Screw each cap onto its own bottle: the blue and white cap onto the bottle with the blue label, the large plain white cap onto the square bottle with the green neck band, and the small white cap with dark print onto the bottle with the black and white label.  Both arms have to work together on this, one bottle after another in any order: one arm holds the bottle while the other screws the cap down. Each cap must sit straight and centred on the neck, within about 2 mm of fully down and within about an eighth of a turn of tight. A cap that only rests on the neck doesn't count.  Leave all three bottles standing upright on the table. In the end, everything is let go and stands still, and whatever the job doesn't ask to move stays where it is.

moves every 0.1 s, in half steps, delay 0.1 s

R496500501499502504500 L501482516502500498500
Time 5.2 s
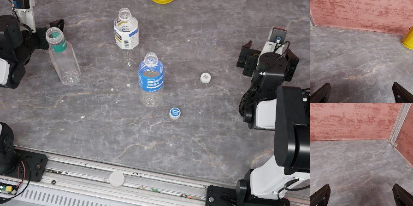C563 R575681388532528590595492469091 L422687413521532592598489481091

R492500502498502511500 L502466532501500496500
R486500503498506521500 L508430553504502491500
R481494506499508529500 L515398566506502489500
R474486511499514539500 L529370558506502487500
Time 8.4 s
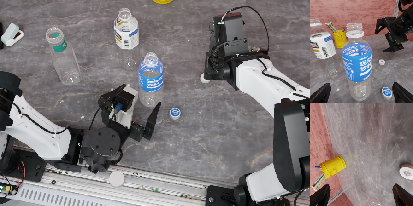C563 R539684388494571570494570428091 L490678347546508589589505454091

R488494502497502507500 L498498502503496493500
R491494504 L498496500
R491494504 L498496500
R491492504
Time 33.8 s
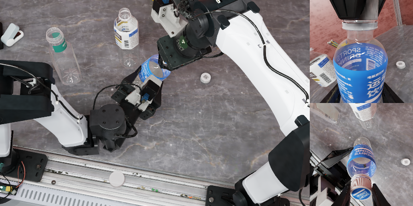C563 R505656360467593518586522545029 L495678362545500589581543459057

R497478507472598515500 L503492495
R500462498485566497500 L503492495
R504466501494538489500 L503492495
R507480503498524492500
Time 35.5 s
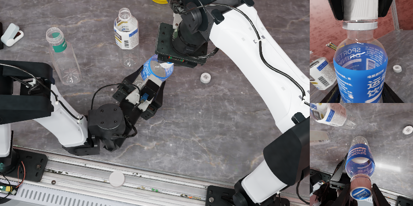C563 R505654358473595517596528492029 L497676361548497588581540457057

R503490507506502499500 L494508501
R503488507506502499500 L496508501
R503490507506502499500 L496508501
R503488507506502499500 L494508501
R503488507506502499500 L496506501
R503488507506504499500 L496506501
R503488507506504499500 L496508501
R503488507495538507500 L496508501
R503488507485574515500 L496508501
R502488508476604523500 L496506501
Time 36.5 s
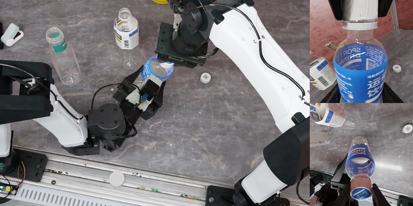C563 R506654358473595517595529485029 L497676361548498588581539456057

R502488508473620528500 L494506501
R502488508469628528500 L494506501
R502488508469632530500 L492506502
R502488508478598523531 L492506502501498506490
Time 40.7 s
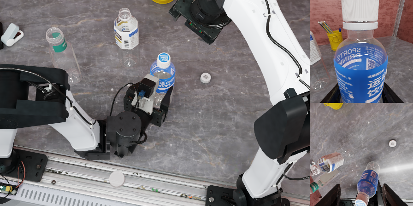C563 R518649378481593531580533450060 L502683359544504590590504456057

R502492512506500499500 L502504500
R502492510506500499500
R500492510506500499500
R500492510506500501500
R500492510506500501500 L502504500
R500492510506500501500
R500492510
R502492510
R502492508
R501494506
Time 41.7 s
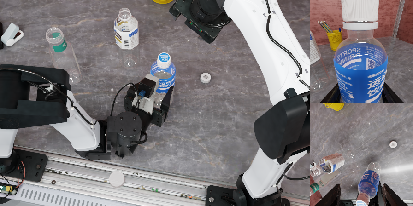C563 R518649378480593532580534451060 L502683359544504590590503456057

R501494504
R503494504
R503494504
R503494504
R503494504
R503494504
R501494504
R501494504
R500494502
R500494502
R500494502 L498502500498500502535
R500496502 L498502500498500502535
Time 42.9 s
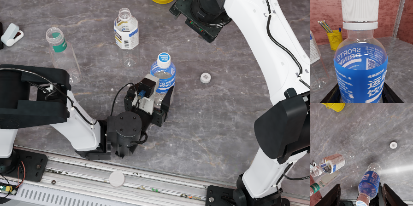C563 R518649379480593533580534451060 L502683359544504590590503456063

R500496502 L498500500500500500522
R500496502 L500494500
R500496502 L500492500
R500496502 L500490502
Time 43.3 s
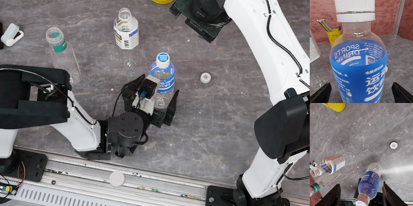C563 R518649379480592533580534451060 L502685359544506590590505456090

R500496502 L494482489
R500496502 L487476476
R500496502 L476466458501500494500
R500496502 L464454448503498493500
R500496502 L454440442502494489500
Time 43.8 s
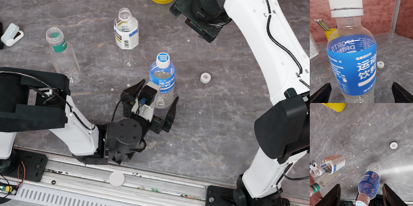C563 R518649379480592533580534451060 L501685353546507588588507453090

R500496500 L450436440502492489500
R509512502495502497500 L444446452502490491500
R517530503489504496500 L440454465501488494500
R533564502478508490500 L419470503499486496500
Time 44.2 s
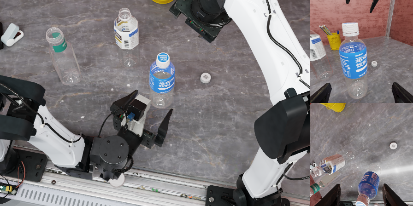C563 R519649379481592533580534451060 L497678342548504588587505452090

R545596502469512488500 L402478531498484498500
R554628496458514484500 L385488559497484496500
R560644495454514482500 L380492576497482496500
R557636491456514484500 L397496589497482496500
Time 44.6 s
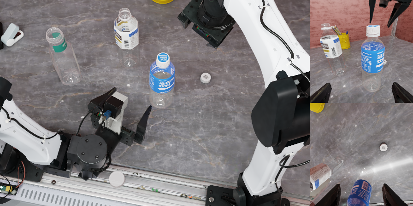C563 R526662380488597520578522441060 L482676346543505590590507456090

R555624488461514485500 L424496590497486494500
R544604485469510488500 L464494590495492493500
R534594485478508490500 L490492587495498495500
R522584486484506493500 L515486579495502493500
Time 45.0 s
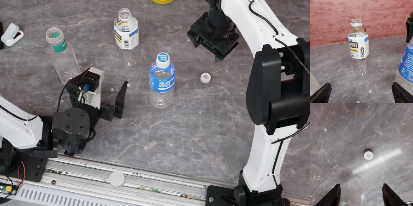C563 R534681381496600503574505433060 L469677362532507595594508468090

R514578487487504494500 L532480573497506493500
R508564490491502498500 L540482558498508492500
R504554491493502497500 L531488547499508494500
R504536489494502499500 L521490524499508496500
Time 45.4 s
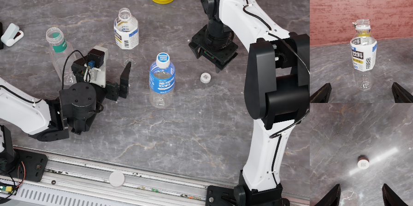C563 R536691380498600499574501432060 L472677373530510595595505469090

R502524491496502499500 L512484512501506496500
R502516489494502499500 L507482505503504495500
R503516485491502498500 L503482506503502495500
R505514483491502498500 L501482506503500493500
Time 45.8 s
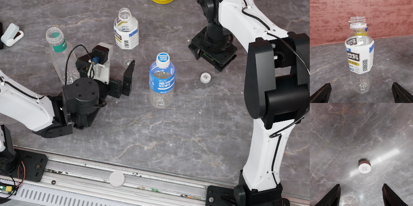C563 R536693381498600501574502432060 L474677375533511594594505466090

R505514483491502498500 L499482506503500493500
R504514481489502498500 L499480506503498493500
R504514481489502498500 L499480506503498493500
R504514481489502498500 L497480507503498493500
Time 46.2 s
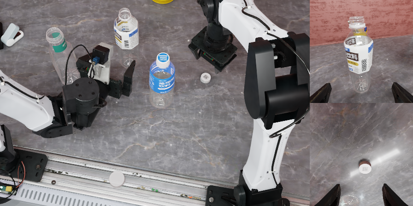C563 R536693381498600501574502432060 L474678375534511593594505466090

R504514481489502498500 L499480506503498493500
R504514481489502498500 L499480506503498493500
R504514481489502498500 L499480506505498493500
R504514481489502498500 L499480506505498493500
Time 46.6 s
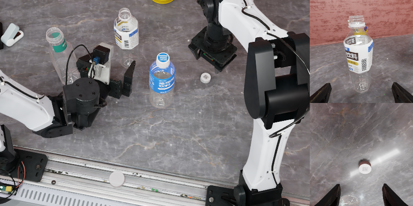C563 R536694381498600501574502432060 L474678375534512593594505466090

R504510481491502498500 L499478506505498493500
R503506485494502499500 L499476506504500491500
R502502489 L499474506504500491500
R500500492 L499474506504498491500
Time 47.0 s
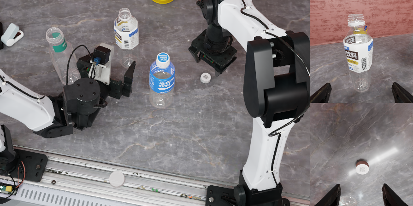C563 R536695379499600498574500432060 L474678375534512593594506466090

R500500492 L497474507504498491500
R500500492 L497474507504498491500
R500500492 L499474506504498491500
R500500492 L499474506504498491500
R500500492 L499474506504498491500
R501500494 L499474506504500491500
R501500496 L499474506504500491500
L499476506504500491500
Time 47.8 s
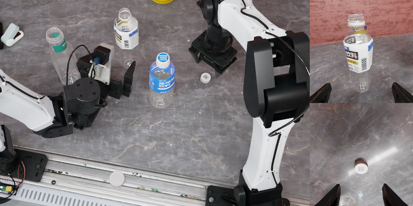C563 R537695379499600497573499432060 L474678375534512593594506466090

L499476504504498491500
L499476504504498491500
R499516496 L503476526508498486500
R497532496 L509476545511498482500
R493548497500498500500 L517486566513498483500
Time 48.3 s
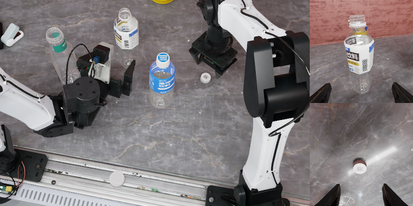C563 R537696377499600495573498432060 L474678377533511594594505467090

R485554507 L524492571513502485500
R485552515506496501500 L527484566513504485500
R487548519506498501500 L528476560511506486500
R488534521508498500500 L525474544510506488500
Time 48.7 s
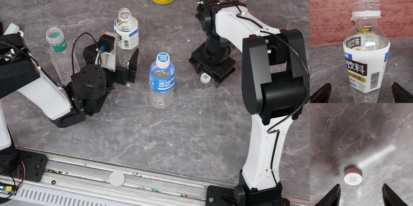C563 R537705375500600492573495431060 L477682388530509595595504469090

R487524519508498500500 L521478533509506492500
R489514514508498500500 L511486516505504495500
R488506512506496501500 L506486509506502497500
R492502514506498501500 L502490502504502497500
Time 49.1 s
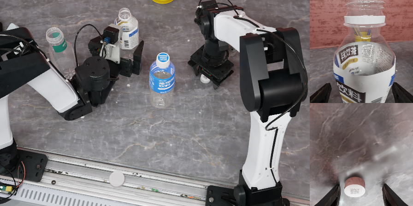C563 R537708376499600493572496431060 L480682393532507594595502468090

R495502517506500501500 L502496500502502502500
R495502517506498501500
R495502515506498501500
R495502515506498501500
R493502516506498501500
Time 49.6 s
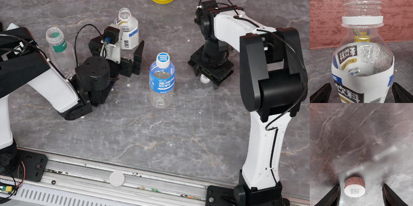C563 R537708376499600493572496431060 L480682393533507594594503467090

R493502516506498501500
R493502516506498501500
R495502515506498501500 L498496500
R495502515506498501500
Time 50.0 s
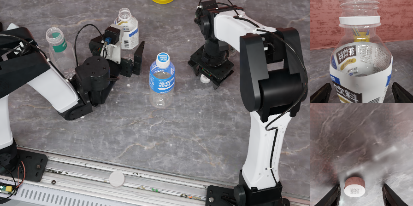C563 R537708376499600493572496431060 L480682393533507594594504467090

R495502515506498501500
R495502515506498501500 L498496500
R495502515506498501500 L498496500
R495502515506500501500
R496500513
R496502511
hold
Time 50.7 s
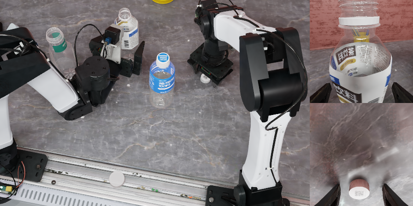C563 R537708378499600497572498431060 L480681393533506594594504466090

hold
hold
hold
hold
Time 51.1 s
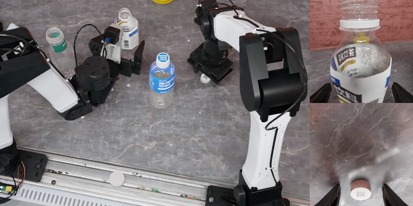C563 R537708379499600497572499431060 L480681393533506594594503466090

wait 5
R499500496498498500472 L498502500500500500482
R499500496498498500472 L498502500500500500482
R501500496498498500485 L498500500500500498490
R503500493
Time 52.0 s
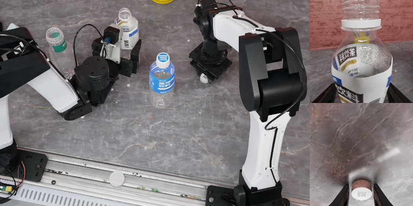C563 R536708379499600498572499431033 L480681393533506594594503467073

R503500493
R503500493
R503500493498500500491 L502500500500500500471
R503500493498500500491 L502500500500500500471
R503500493498500500495 L502502500500500500482
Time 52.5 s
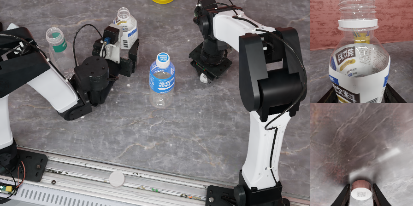C563 R536708379499600498572499431030 L480681393533506594594503467062

R503500493498500500495 L500500500500500500483
R503500493498500500495 L502500500500500500483
R503490493498500500490 L500494500
R503480493 L500488500
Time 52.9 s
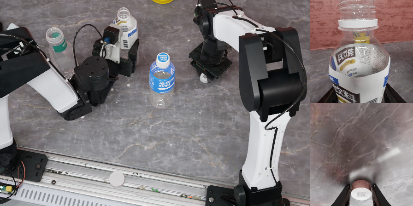C563 R536708379499600498572499431029 L480681393533506594594503467062

R503456493 L500478500
R503432495 L500466500
R498406509504486501490 L503436506502502502490
R491386518511472502490 L509416513505506505490
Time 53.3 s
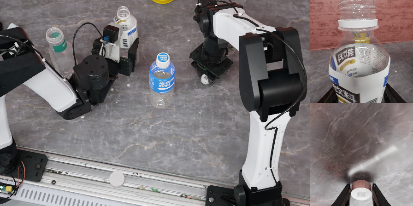C563 R537706377500600493573496431029 L479679393533506594594503467062

R482370522516434501490 L518428521510510510490
R472364524520402500490 L527454525516516519490
R464366523524378499490 L528486519515518528490
R461374522526366497490 L529498511518520531490
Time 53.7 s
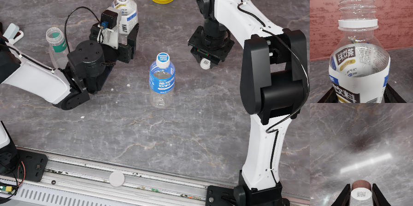C563 R534691382500600499590500456029 L480669396536501593593507464062

R463376517529362494490 L527498501522522530490
R461374518531360494490 L526494495526522530490
R457370518535360493490 L522496490530524531490
R452368517540358494490 L521500484530524531490
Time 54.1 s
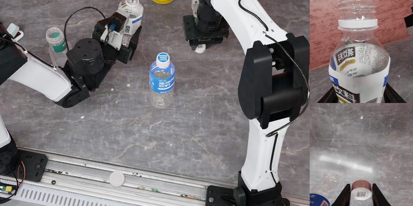C563 R527676386498600508598500519029 L482671398544500590587525457062

R449374510539358492490 L521518482527526534490
R444378505541358492490 L523528479524526532490
R437384500541358490490 L519524484517522523490
R432390497541358490490 L518516486513518516490
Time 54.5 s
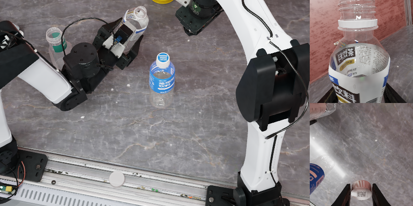C563 R521662389494598520564488575029 L483676396554500584576543451062

R429396491542358488490 L517488493511512504490
R431404489542358488490 L516472497512508498490
R428414483544358485490 L512474500509504496490
R425420482548360483490 L510476500507502497490
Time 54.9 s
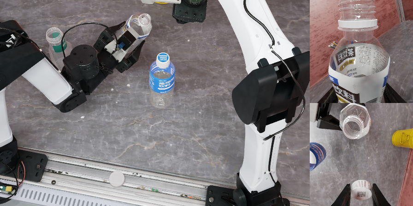C563 R512650388485594530502470596029 L484678395558500581571548449062

R419450483542382486490 L510478500507502497490
R415474484537404491490 L510478500506502497490
R431486493526436499490 L510478500505502495490
R449484500522462506490 L510480500505502495490
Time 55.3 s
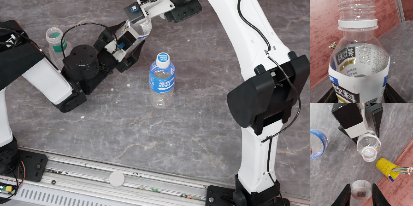C563 R502647385477592531450462577029 L484677395558500581571548449062

R467476510518480511490 L510480500505502495490
R476482513512490512490 L510480500505502495490
R480474510510492512490 L510480500505502495490
R481472506509494513490 L510480500505502495490
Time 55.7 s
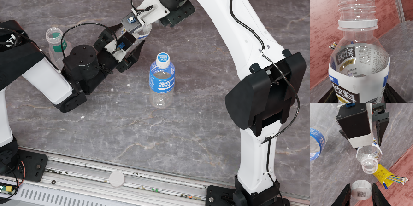C563 R499650386476592531442460571029 L484677395558500581571548449062

R482474503509494513490 L510482500506502497490
R482474503509494513490 L508486500
R482474503509494513490 L504492499
R482474503507494513490 L502496500
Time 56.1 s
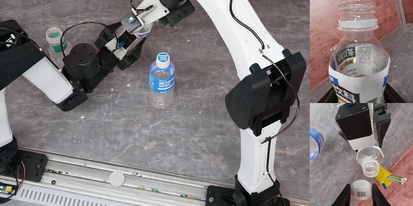C563 R499650386476592532441460570029 L485675395558497581572548450062

R484474501507496513490 L504496497
R484474501507496513490 L504498497
R484474501506496511490 L504498497
R484474501506496511490 L504496497
R484474501507496513490 L504498497
R484474501507496513490 L504498497
R484476501506496511490 L504498499
R484474503506496511490 L504498497
R484474503506496511490 L504498497
R465484509507494515508 L504498497
R446494516508492519500 L504498499
R446496516508492519500
R454500513505494515500
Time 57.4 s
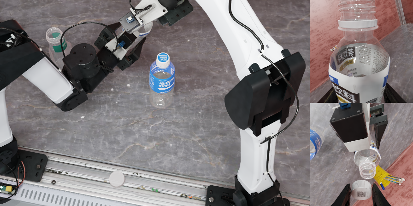C563 R497650387474591533441458569030 L485675395558497581572548450062

R465500511505496513500
R472496512505498513500
R472498512505498513500
R473500509504498511500
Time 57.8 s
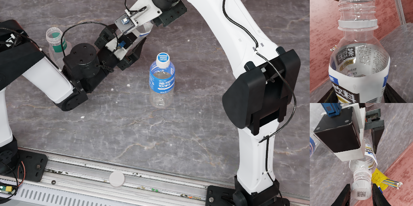C563 R494652388472590533440457568030 L485675395558497581572549450062

R478508514502498512500 L502496500
R488510523501500514500 L500496500
R486512523501498514500
R480518522499496516500 L500494498
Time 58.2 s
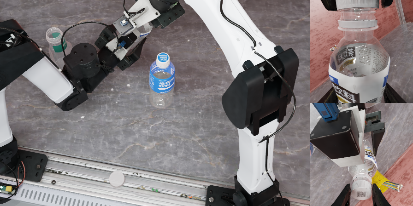C563 R493653388471590532441456567030 L485676396558498581571549450062

R481514520499496515500 L502492498
R481510518500496512500 L502488498
R481506516499504515500 L502484498503502493490
R480504514497510515500 L501482496505502493490
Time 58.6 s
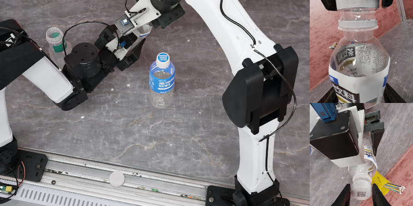C563 R493655389469590531442456568030 L484677396558500582571550450062

R481504516483544528500 L503482495505502493490
R483502516471574538500 L503482495505504493490
R483502516460598546500 L503482495505504493490
R483502518457610551500 L503482495505504493490
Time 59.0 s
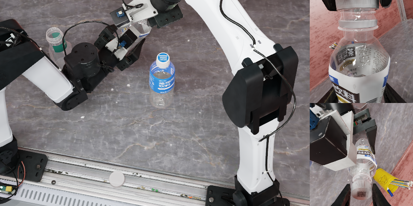C563 R493655389469590531461458582030 L484677396557500582571550450062

R483500518453616554500 L503482495505504493490
R483500519453620554500 L505480495505504493490
R485500519451622554500 L505480495505504493490
R487500517451622554500 L503482495505502493490
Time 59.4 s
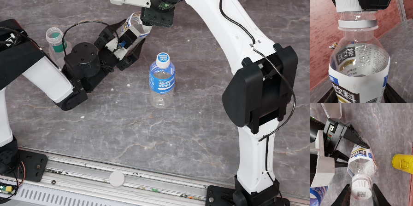C563 R493655390469590530519475595030 L484677396558500582571550450062

R487498519453622554500 L503482495505502493490
R489496518453622554500 L501482496503502493490
R489496518453624554500 L501482496503502493490
R491496518453624554500 L503484495503502493490
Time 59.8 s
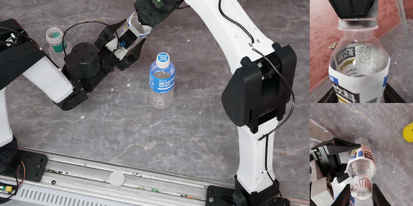C563 R493656391468591528572503569030 L484677396558500582571550450062

R491496518455624553500 L501482496503502493490
R491496518455624553500 L501482496505502493490
R493478505473592538500 L501482496505500493490
R497460493490560522500 L501482496505500493490
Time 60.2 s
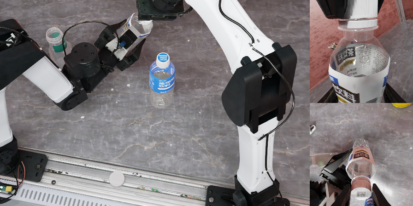C563 R494656391467590528594529516030 L485677396558500581571549449062

R499470494496534511500 L501482496505500495490
R503482495499522506500 L500482498505500495490
R502484498501514504500 L498484498503498495490
R500484498503510504500 L498484498503498495490
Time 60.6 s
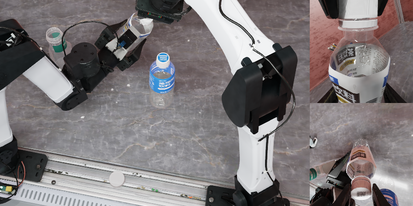C563 R494655391468591528594534497030 L485677396559500581571548448062

R500484498503508504500 L498484498504498497490
R500484498505508503500 L498486498504498497490
R500484500505506503500 L498486498504498497490
R500484498504506501500 L498486498504498497490
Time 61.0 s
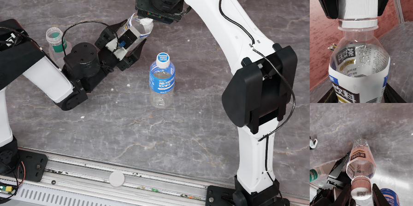C563 R494655391468591528594534496030 L485677396559500580570548448062

R500484500504506501500 L496486501504496497490
R500484500505504503500 L496486501504496497490
R500484500505504503500 L496486501503496495490
R500484500505504503500 L496486501503498495490
R500484500505504503500 L496486501503496495490
R500484500505504503500 L498486500504498497490
R500484500505504503500 L496484501504496497490
R500484500492538514500 L496486501504496497490
R500484500479570526500 L496486501503496495490
